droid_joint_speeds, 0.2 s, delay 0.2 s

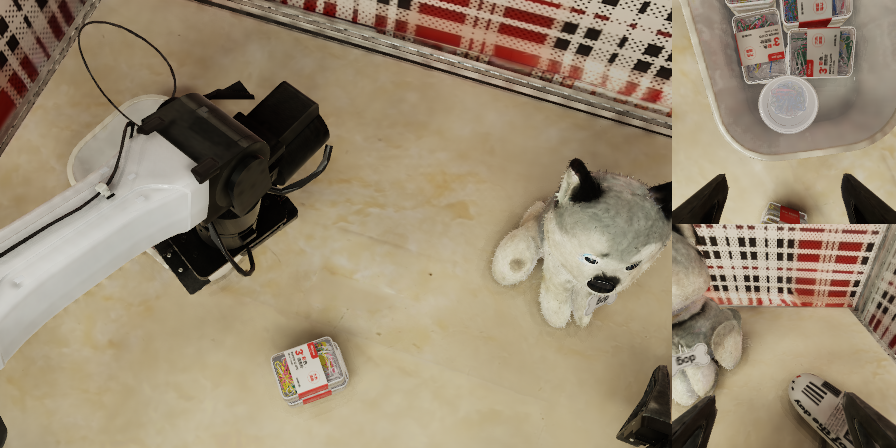R joints 2 91 16 63 3 -2, 381 -303 113, 98 -3 -21, -2 -100 4, 90. L joints -21 115 98 -72 -13 -81, 376 205 109, 9 20 -98, 87 -50 -3, 81. Camera 150 -1 782, 39 14 -91, 33 -94 0

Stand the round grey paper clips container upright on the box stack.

[0.00, 0.00, 0.00, 0.00, 0.00, 0.00, 0.00, 0.16, 0.04, -0.02, 0.06, 0.02, 0.05, 0.10]
